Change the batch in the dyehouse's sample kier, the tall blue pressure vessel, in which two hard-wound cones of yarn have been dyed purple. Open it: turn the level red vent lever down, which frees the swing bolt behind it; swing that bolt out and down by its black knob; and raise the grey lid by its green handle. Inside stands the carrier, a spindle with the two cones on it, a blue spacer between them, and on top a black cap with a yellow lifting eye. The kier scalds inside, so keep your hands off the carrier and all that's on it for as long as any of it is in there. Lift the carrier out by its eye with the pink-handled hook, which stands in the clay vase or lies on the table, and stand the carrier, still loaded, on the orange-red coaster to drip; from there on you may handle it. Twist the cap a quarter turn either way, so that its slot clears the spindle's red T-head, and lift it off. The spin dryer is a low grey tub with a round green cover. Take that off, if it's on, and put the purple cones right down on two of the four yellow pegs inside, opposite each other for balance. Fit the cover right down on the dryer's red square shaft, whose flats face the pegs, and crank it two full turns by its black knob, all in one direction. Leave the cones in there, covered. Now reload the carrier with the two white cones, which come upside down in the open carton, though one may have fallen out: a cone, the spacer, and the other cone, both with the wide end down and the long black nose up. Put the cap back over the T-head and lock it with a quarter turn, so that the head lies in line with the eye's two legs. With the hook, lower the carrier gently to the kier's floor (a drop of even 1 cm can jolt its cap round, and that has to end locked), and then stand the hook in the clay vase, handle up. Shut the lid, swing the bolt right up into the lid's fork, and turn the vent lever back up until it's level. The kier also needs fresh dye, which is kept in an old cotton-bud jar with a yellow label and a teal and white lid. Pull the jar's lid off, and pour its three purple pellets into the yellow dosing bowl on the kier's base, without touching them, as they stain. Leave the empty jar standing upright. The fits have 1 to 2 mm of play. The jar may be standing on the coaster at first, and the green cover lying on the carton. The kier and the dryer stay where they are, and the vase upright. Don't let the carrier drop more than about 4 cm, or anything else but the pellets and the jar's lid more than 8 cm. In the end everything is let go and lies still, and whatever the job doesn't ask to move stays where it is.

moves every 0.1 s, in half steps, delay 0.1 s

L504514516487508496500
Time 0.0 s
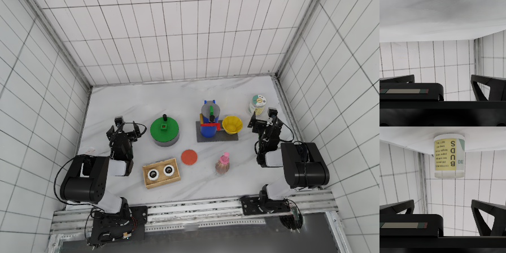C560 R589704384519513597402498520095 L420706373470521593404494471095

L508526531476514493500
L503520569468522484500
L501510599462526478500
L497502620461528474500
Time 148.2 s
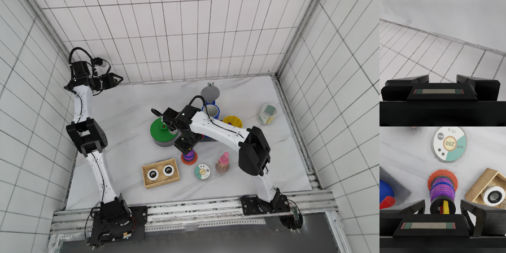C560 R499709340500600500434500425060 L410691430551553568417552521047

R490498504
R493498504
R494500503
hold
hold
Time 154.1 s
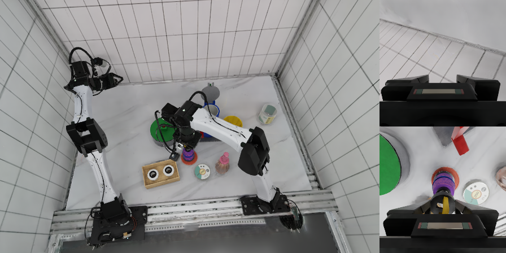C560 R496703342498600501588502452039 L410691430551553568417552521047

hold
hold
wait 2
R506490497497500497500
R511480492497500494500
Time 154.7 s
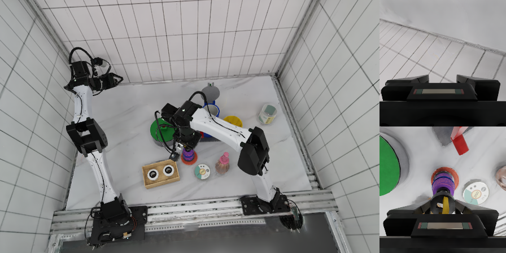C560 R496704342499600500588501452039 L410691430551553568417552521047

R528450492499498499500
R547424491501496501500
R585428490503494503500
R618430492506494509500
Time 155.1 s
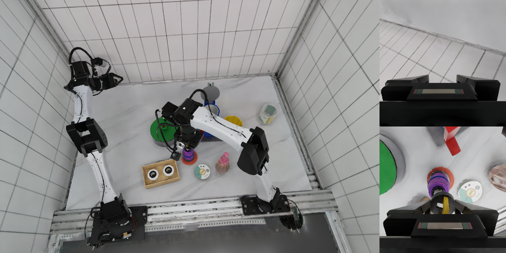C560 R499700341501600499587498451039 L410691430551553568417552521047

R647440482506492506500
R649450481506490506500
R642466482504490504500
R643480484503490503500
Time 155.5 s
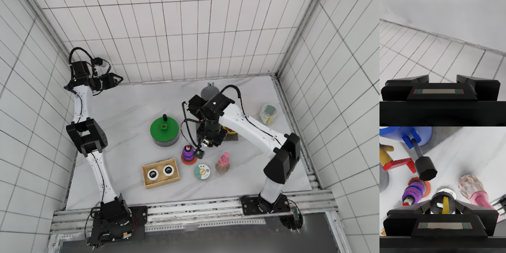C560 R522691339500600500586500450039 L410691430551553568417552521047

R635494486503502503500
R622502488506514503500
R602512490506534506500
R588520496507552507500
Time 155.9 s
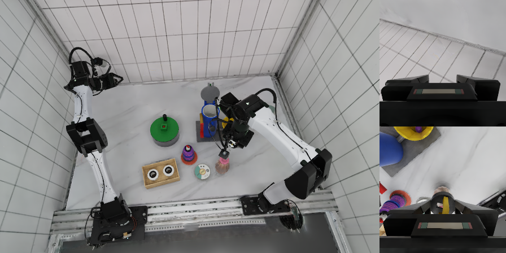C560 R545690337500600500581500442039 L410691430551553568417552521047

R575532502508564506500
R568540507510570507500
R559552509510572507500
R555560513513574507500
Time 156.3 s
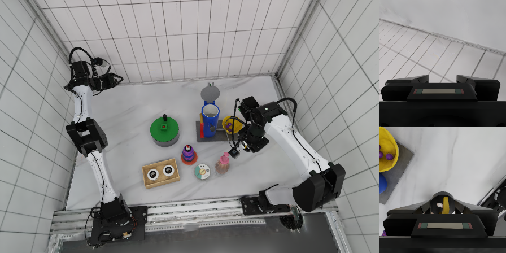C560 R560696335500600500558500419039 L410691430551553568417552521047

R544570516514576509500
R536574520515578507500
R524580524515578507500
R517582529515578507500
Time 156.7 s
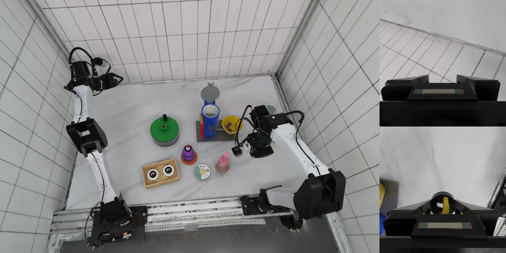C560 R569709334499600500523501403039 L410691430551553568417552521047

R510588524514572506500
R507592521511566506500
R503576514507546504500
R500556508503528503500
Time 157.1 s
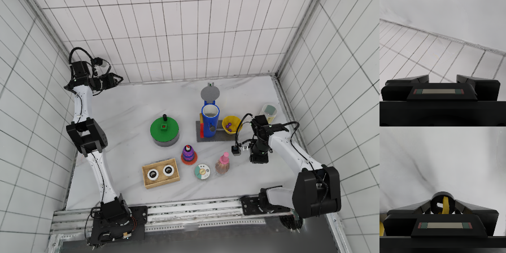C560 R572724332500600500489500401039 L410691430551553568417552521047

R498528513506514503500
R497516511506508503500
R498508510506504503500
R498506507
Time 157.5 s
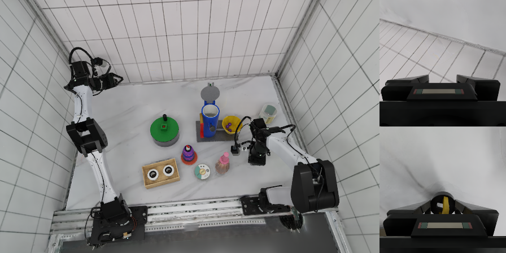C560 R573728333500600500481500402039 L410691430551553568417552521047

R499506504
R499506501
R499506501
R499504501
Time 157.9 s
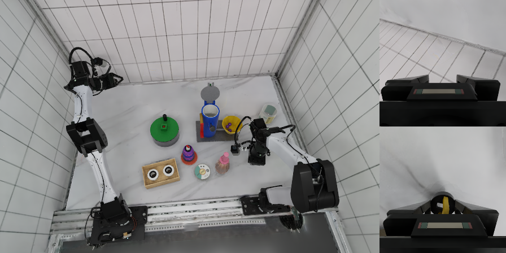C560 R573729333500600500480500402039 L410691430551553568417552521047

R497500503
R497498503
hold
hold
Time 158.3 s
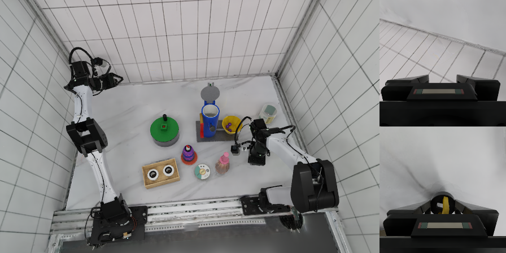C560 R573729333499600501480501402039 L410691430551553568417552521047

hold
R500502503
R501504504504500499500
R501510504
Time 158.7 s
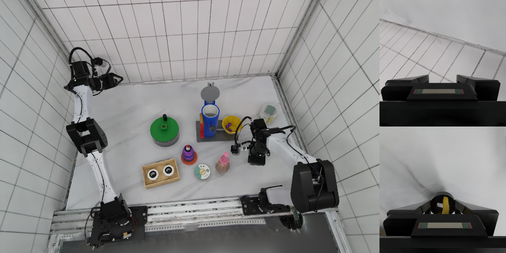C560 R573730333499600502480501402039 L410691430551553568417552521047

R501514504
R501516507
R500518508
R501518507
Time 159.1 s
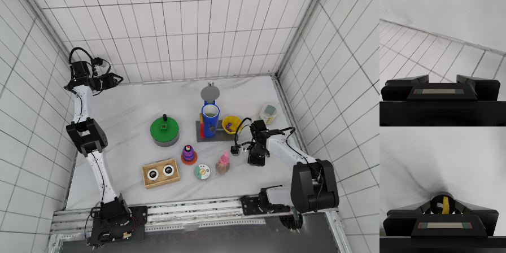C560 R573731334498600503480503402039 L410691430551553568417552521047

R501520501
R501520499
R503522497499500499500
R501522499
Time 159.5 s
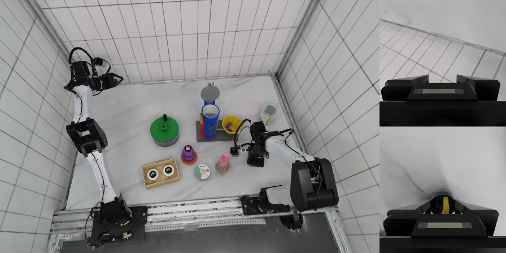C560 R573734333498600503480503402039 L410691430551553568417552521047

R501520499496500499500
R501514501
R500500500500500500500
hold
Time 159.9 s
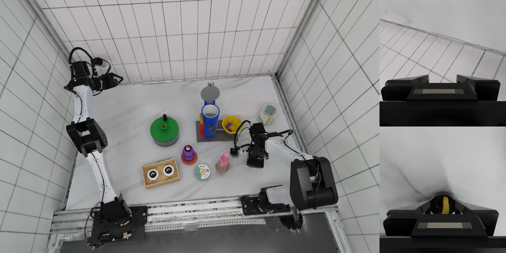C560 R573735333498600503480502402039 L410691430551553568417552521047

R500498500
hold
R500498503500500500521
R500498503500500500521
R499498501500500500514
hold
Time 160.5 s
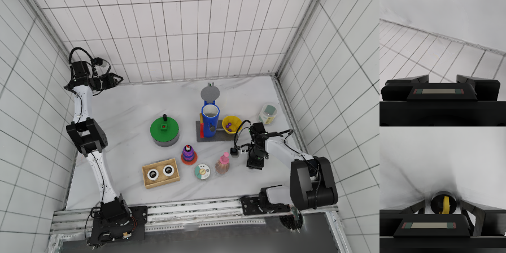C560 R573735333498600503479503402059 L410691430551553568417552521047

hold
hold
R502486493497500500500 L510506487497498508540
R503474486493500498500 L519512476493498515540
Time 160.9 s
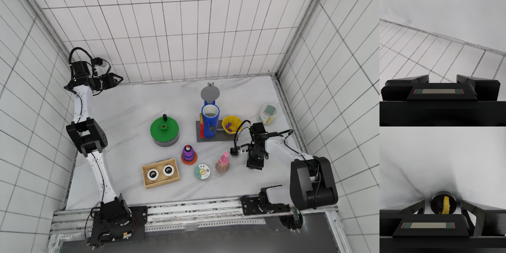C560 R573735333498600503479503402060 L410691430551553568417552521047

R503450486493500498500 L528514431480494534530
R502434490 L535492401477494551509
R501432496500500500500 L544472370475496563505
R500438497500500500500 L540464361475498569500
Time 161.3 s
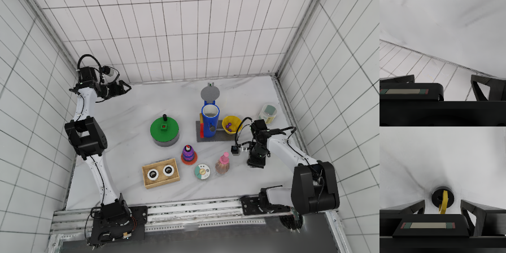C560 R573728333498600503479502402060 L416699419543569558411545512095

R500460497 L536480353471496570500
R500476497499500499500 L529502349465492570500
R501490496 L532510352465492565500
R500494497 L537506358468492562500
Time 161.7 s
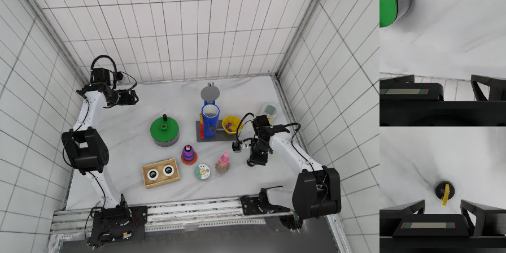C560 R573722334498600503479503402060 L428695397520585548402517510095

R500494500 L543498369484492541500
R500494500 L547494376497490520500
R501494501 L540496369501488510500
R501494501 L537494375504486507500
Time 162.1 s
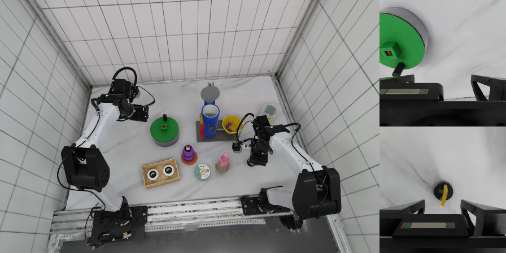C560 R573722333498600503479502402060 L440696374506592539401501513095

R500494503 L537500369501484507500
R500496503 L540508363496486507500
L541512368497488506500
L541512373497490506500
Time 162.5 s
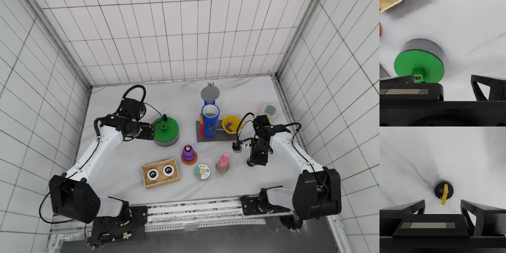C560 R573722333498600503479503402060 L450696353506592540401500513095

L525524420501490504500
L505534468503486503500
L486532500503484506500
L486518511504486504500
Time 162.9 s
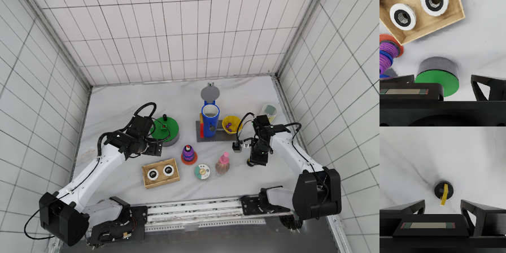C560 R573722333498600503478503402060 L457698339507591540401501515095

L487506513504490504500
L489506508503492506500
L486508505501492507500
L486508503500492506500
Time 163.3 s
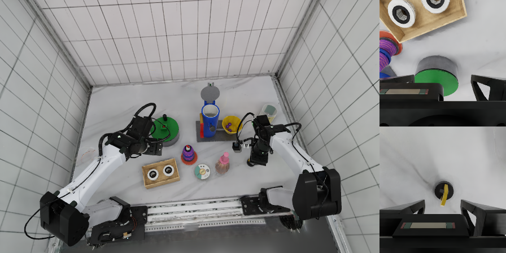C560 R573722333499600503478503402060 L457699340507591542401502513095

L487510501500494506500
L492508500499496504500
L494504500
hold
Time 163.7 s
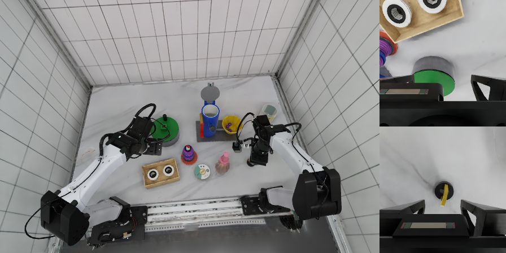C560 R573722333499600503478503402060 L455700341504591542401499510095

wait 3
L500504500
L500510503
L501516504501500499500
L503518506
L503518506
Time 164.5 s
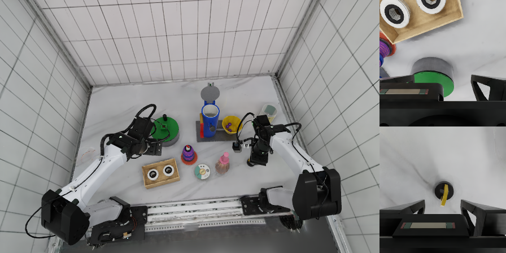C560 R573721333499600503478503402060 L455702341503591542400499510095

L503516506
L503518506
L501520504
L503514506
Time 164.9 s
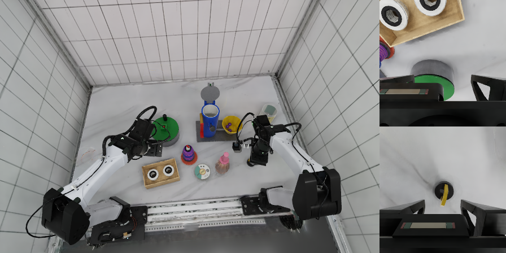C560 R573721333499600503478503402060 L455704341503591542400499510095

L501514504
L503514506
L501518504
L501520504500500500500
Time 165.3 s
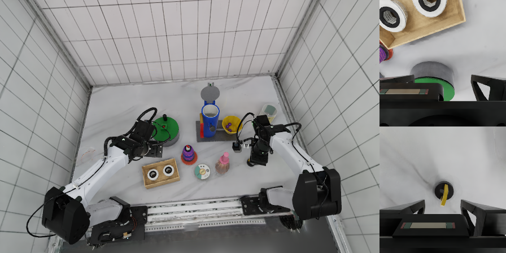C560 R573721333499600503479503402060 L455707341503591542400499509095

L501514504
L501514504
L503516503
L501520501
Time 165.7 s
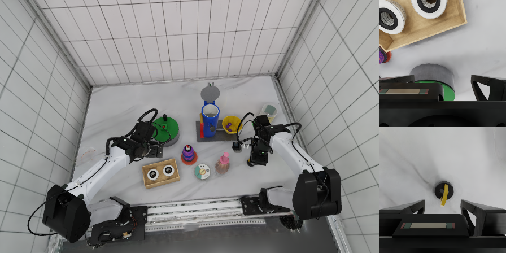C560 R573721333499600503479503402060 L455709341503591542400499509095

L501518501
L501516504
L503516506
L501518504
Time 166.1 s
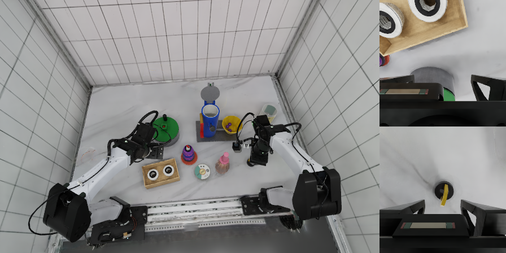C560 R573721333499600503479503402060 L455712341503591541400499509095

L501518504
L501518504
L501518504
L501518504
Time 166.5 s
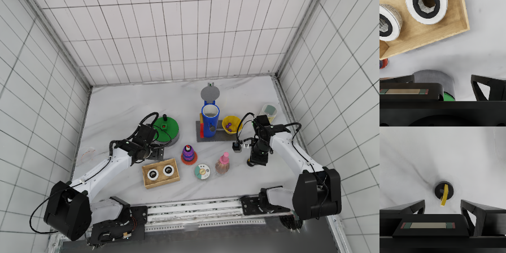C560 R573721333499600503479503402060 L455715341503591541400499509095

L501516504
L501516504
L501518504
L501520504
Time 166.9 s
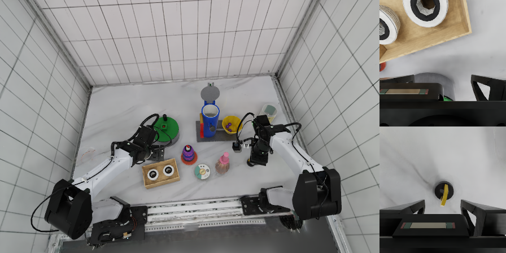C560 R573721333499600503479503402060 L455717341503591541400499509095

L501518504
L501516501
L500516500
L500518500
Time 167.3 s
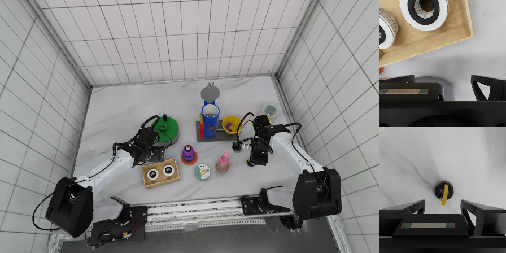C560 R573721333499600503479503402060 L455720341503591541400499509095

L500512500
L500506503
L501502504
hold
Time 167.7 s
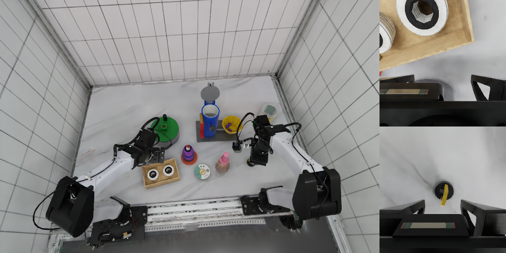C560 R573721333499600503479503402060 L455722341503591542400499509095

hold
hold
hold
hold
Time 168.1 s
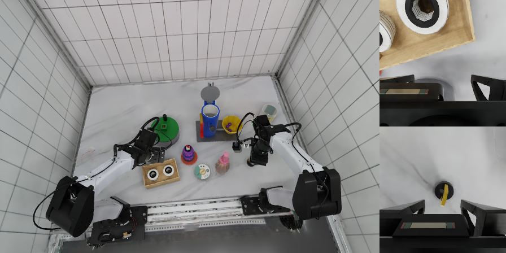C560 R573721333499600503479503402060 L455722341503591542400499509095

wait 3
L501498504
L501494510
L503490514501502499500
L505484520506502497500
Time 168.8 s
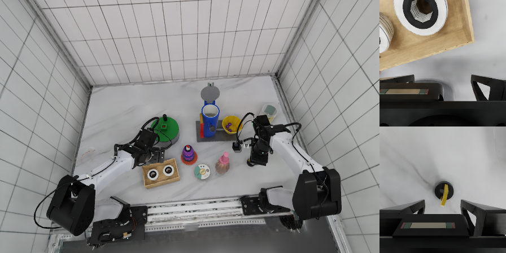C560 R573721333499600503478503402060 L455723341502591541400499509095

L508476526507502496500
L511476523507504496500
L514478526507504496500
L515480527504504496500
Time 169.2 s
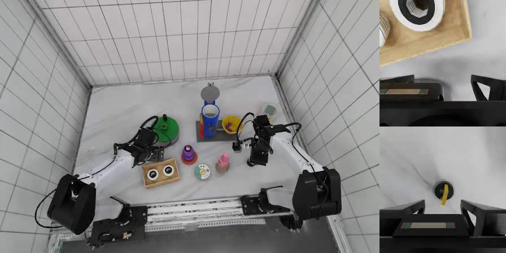C560 R573721333499600503478503402060 L454722342502591542400499508095

L517480529504504496500
L515480530506504494500
L515480527506506494500
L514482528504504496500
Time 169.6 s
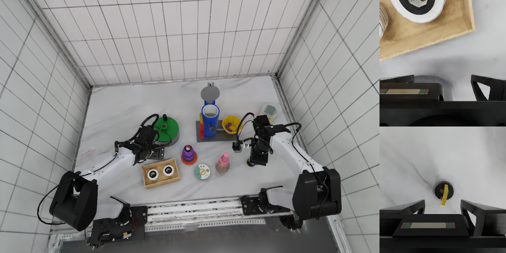C560 R573721333499600503478503402060 L454722345502591542400498508095

L515482530504506496500
L515480530504504496500
L514480528504504496500
L515480530504504496500
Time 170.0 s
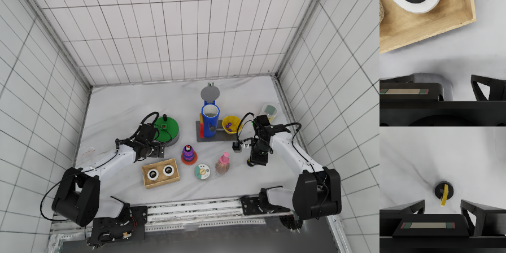C560 R573721333499600503478503402060 L454722347501591542400498508095

L514482528504504496500
L514484528504504496500
L514486526503504494500
L515488524503504494500
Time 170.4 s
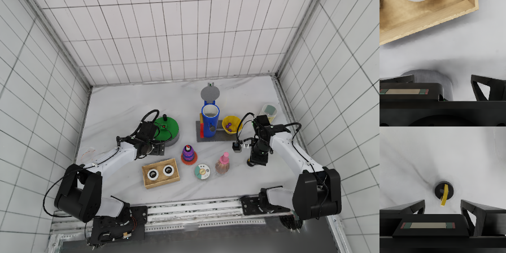C560 R573721333499600503478503402060 L454722350501591542400497507095

L515492519501504496500
L515496516500506497500
L515492513501506496500
L515488513503504494500
